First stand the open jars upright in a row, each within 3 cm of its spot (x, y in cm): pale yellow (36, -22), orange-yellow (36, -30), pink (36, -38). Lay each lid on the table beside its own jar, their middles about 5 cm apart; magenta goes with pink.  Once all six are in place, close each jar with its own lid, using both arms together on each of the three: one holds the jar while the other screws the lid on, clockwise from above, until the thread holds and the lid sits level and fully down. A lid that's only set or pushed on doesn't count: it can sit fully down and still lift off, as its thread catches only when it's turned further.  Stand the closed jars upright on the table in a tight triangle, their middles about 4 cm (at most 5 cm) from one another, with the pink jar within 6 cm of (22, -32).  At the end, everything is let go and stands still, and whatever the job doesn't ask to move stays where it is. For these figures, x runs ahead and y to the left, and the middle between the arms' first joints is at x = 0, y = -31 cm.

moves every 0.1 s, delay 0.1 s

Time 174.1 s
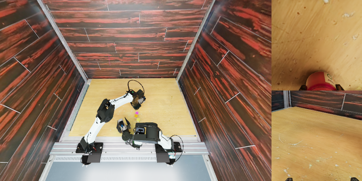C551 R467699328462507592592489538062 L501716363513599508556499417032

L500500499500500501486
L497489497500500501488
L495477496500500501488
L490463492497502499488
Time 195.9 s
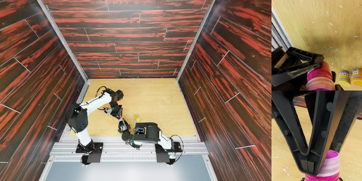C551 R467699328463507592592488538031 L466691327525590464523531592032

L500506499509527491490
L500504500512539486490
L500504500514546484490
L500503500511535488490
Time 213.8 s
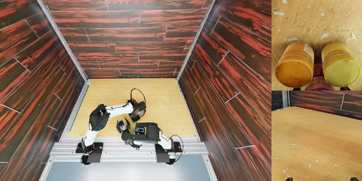C551 R467698328463507593592488537062 L495712331499600499550500413044

L497455501
L497452501
L494456499
L490469497
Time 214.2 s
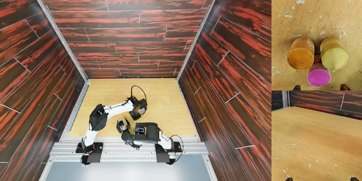C551 R467698328463507593592488537062 L497703332500600500550500413044

L490478497
L492483497
L494484499
L497485500
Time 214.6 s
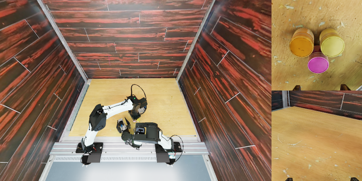C551 R467698328463507593592488537062 L495700331497600498550500413044

L499488502
L500489502
L500489502
L500489502
L500489502
L500489502
L500490502
L500490502
L500490502
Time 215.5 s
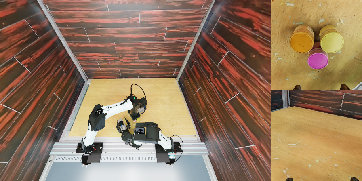C551 R467698328463507593592488537062 L494699330497600498550500413044

L500492502
L500493502
L500493501
L501493501
L501494501
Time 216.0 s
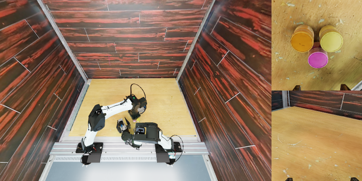C551 R467698328463507593592488537062 L494698331498600498550500413044

L500495501
L500496501
L500496501
L500496500
L500496500
L500496500
L500496501
L500496501
L500496501
L500497501
L500497501
L500497500
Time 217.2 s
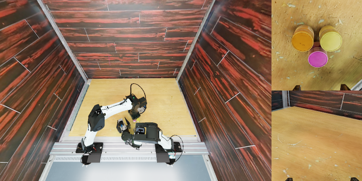C551 R467698328463507593592488537062 L495697331499600499550500413044

L500498500
hold
hold
hold
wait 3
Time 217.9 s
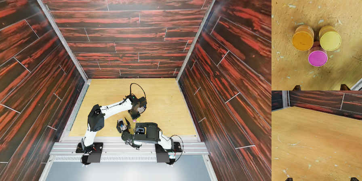C551 R467698328463507593592488537062 L495696331499600499550500413044

hold
hold
hold
hold
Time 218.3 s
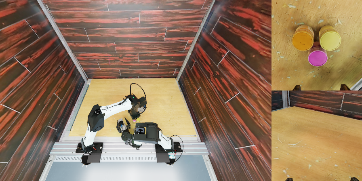C551 R467698328463507593592488537062 L495696331499600499550500413044

hold
hold
hold
hold
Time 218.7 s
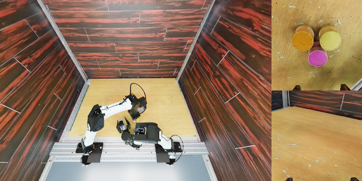C551 R467698328463507593592488537062 L495696331499600499550500413044

done
